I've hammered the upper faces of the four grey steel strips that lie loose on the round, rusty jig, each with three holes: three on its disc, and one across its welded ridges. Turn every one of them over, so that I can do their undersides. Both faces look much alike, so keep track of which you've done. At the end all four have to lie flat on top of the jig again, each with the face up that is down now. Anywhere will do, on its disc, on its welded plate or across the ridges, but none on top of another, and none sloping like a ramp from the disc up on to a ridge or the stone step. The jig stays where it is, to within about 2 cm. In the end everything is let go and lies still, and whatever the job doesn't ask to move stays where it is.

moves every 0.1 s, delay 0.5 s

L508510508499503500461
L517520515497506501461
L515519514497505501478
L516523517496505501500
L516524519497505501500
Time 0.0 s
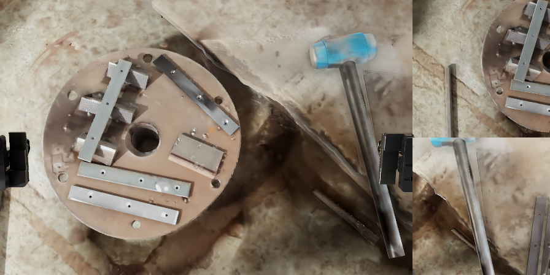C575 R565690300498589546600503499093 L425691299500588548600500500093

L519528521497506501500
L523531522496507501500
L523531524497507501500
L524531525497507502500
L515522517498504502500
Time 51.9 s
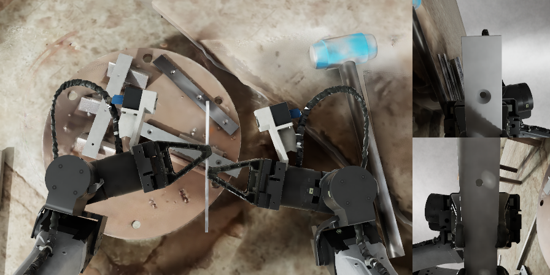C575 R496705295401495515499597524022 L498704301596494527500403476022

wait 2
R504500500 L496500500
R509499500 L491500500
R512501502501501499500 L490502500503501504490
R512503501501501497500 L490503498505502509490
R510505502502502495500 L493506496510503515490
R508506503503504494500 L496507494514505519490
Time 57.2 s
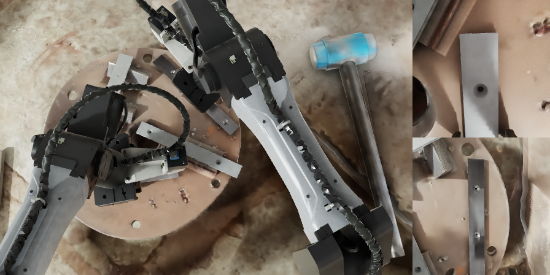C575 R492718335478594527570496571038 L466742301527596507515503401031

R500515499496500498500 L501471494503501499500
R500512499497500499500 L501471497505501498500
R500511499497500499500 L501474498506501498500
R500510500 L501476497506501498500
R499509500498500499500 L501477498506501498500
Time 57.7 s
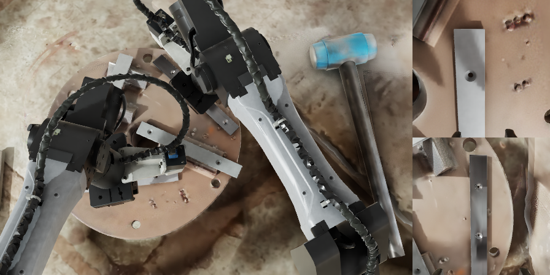C575 R492721335480595524570497572054 L465736297525597500515496401031

R499510500 L501476499506501498500
R499509500497500499500 L501477501506501498500
R499507500 L501480502507501498500
R500504500 L501482503507501498500
L502484504507501498500
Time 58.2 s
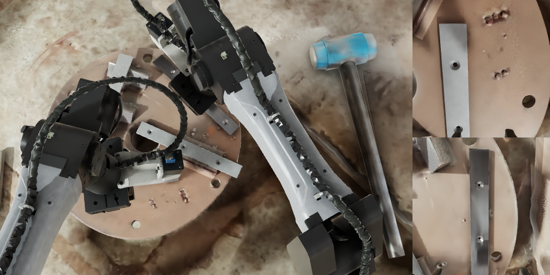C575 R492725335481596522570497572055 L464732294525597498515494401031

L502485504506500498500
L502485505506500498500
L502485505506500498500
L502487505506500498500
L502491503504500498500
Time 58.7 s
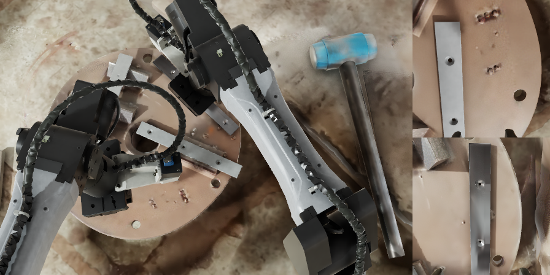C575 R492728335482597519570498572055 L464729293525597498515494401031

L501496502
L501499502
hold
L501501501
L501502500
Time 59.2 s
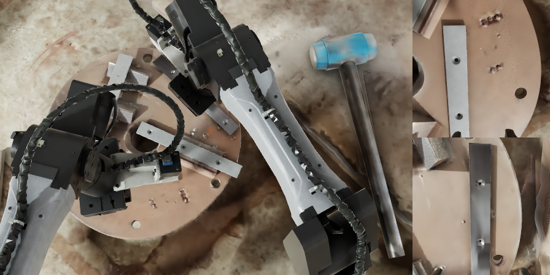C575 R492727335482597519570498572055 L464726293526597502515498401031

L501502500
L501502500
L500502500
hold
hold
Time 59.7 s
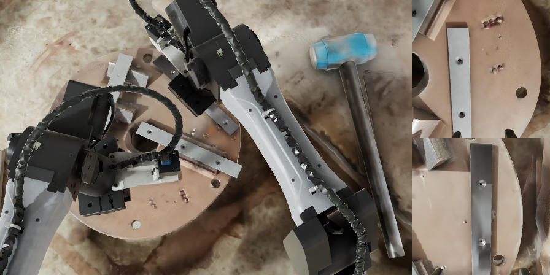C575 R492727335482597519570499572055 L464725294527596504515500401031

hold
R500513502498500498500
R501526503495500497500
R501534503493500496500
R501538501492500495500
R501530500494500496500
R501521499496500497500
R501514499497500498500
R501514499497500498500
R501515499497500498500
R501515499497500498500
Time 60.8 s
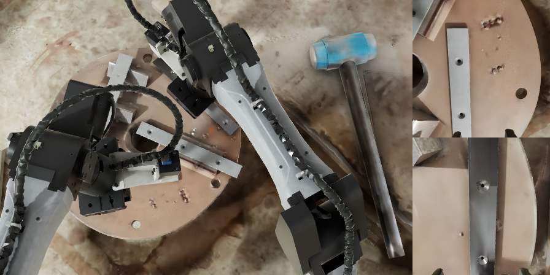C575 R492738335486598511569501572055 L464725294527596503515499401031

R501511499
R501510499
R501510499
R501510499
R501510499498500499460
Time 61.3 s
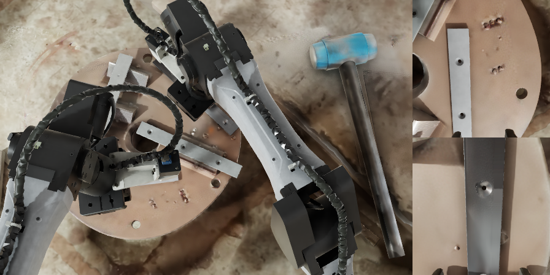C575 R492741335487599509569502572055 L464725294527596504515499401031

R501510499498500499460
R501510498498500499463
R501510498498500498479
R501509498498500498479
R501509498498501499479
R502494499 L503498500499498497535
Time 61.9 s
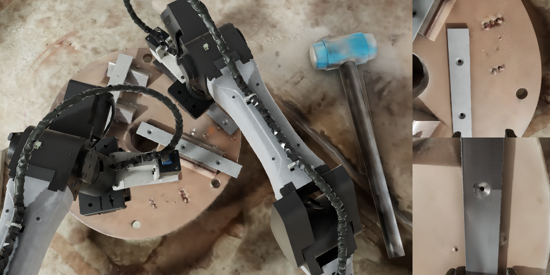C575 R492741336487599509569502572021 L464725294527596503515499401031

R501479499500501500490 L506496501499496494535
R501471499 L508495501498495492520
R501460493500502505490 L512493502497491487500
R501449489500504510490 L515491502495487482500
R501443483499507516490 L518489502494485478500
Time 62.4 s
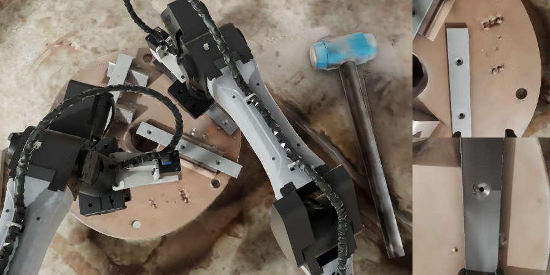C575 R492741336487599509569502572021 L464725294527596503515499401038

R502434481499509522490 L521487502494484476500
R502428478501511527490 L523485502494484475500
R499428477501512530490 L524482503494484474500
R495437478502512532490 L523478504495483473500
R491446481503512533490 L522475504496483473500
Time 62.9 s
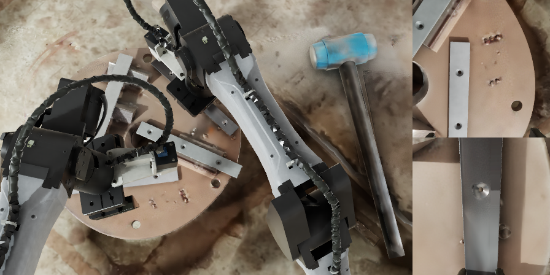C575 R491739334486599504570507571021 L467724294539592502522493403065

R490454482503511534490 L522474505496484473500
R489455485504511534490 L521473506495484473500
R488453487506511535490 L520473507495485472500
R488451488507511536490 L519472508495485472500
R489449488508510537490 L518470508495486472500
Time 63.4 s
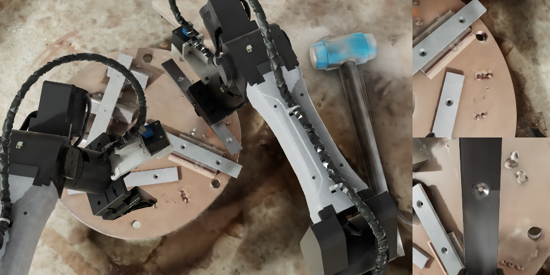C575 R495727323460592499575533558021 L474723294564577503538473412065

R489448490508509537490 L517468509495486472500
R489448491508508537490 L514467510494487472500
R490448490508508537490 L512467511493488472500
R491448489507507537490 L510465513493489472500
R493446489507506537490 L508464512492490473500
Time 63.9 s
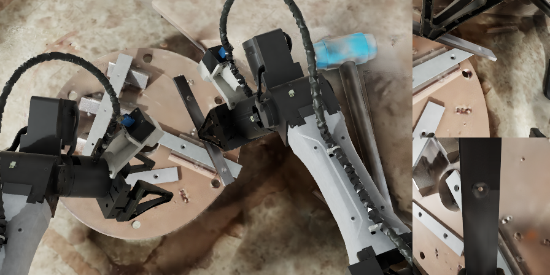C575 R495726313434575503569559542021 L480719294582556510543451424065

R494443490507505537490 L506461512492491473500
R496442490507503536490 L504459512491492474500
R498440488507502535490 L501459512490494474500
R500438487508500533490 L499458512489495475500
R501438485508499530490 L498458510489497477500
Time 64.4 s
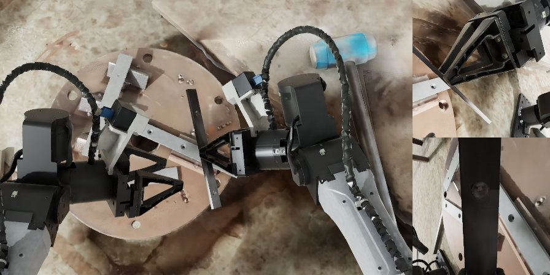C575 R495725306413549511550582528021 L485714296593532519537428441065

R503438484509498528490 L499459509488498478500
R504439484511498524490 L503464508489498480500
R505442483512498520490 L505469506491498483500
R503449488513498515490 L514478504497499488500
R502457492513499510490 L520485502501498492500
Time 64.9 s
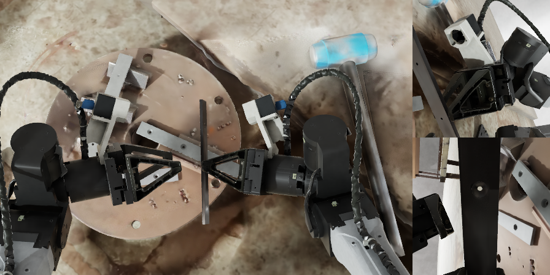C575 R495721300403519517522596515021 L485707299596509525518409463065

R502464495513499507490 L521492502504498495500
R502470496512500505490 L517495505504496497500
R502473497512500504490 L509494508505494497500
R502474497512501504490 L508494508505494498500
R502476497511501503490 L507494507505495498500
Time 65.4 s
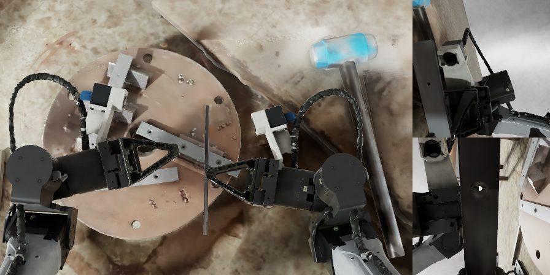C575 R496713296401501516503599513021 L489703300597497523502402479065

R502481498509501503490 L508495506505495498500
R501489500506501501490 L508495506505496498500
R500497502 L508495506505495498500
R500500502 L507495506506496498500
R500501502 L506493505506496498500
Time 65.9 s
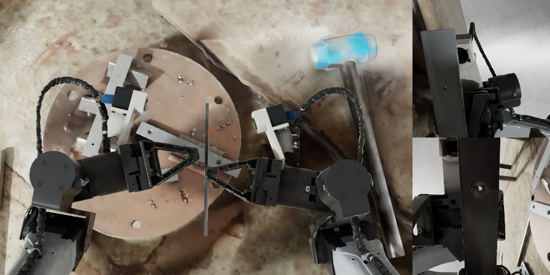C575 R496709295401498515500599517021 L494704300597496523501402479065

R500500502 L503492505506496499500
R500500502 L502491505506496499500
L501490505506496499500
L501490504506496498500
L501490504505496498500
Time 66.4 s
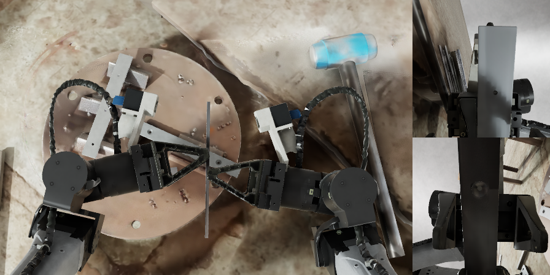C575 R496705294401495515499597524021 L498706300597496523500402480065

L501490504505496498500
L500492503505497499500
L499493502504498499500
L499494501503499499500
L500495500
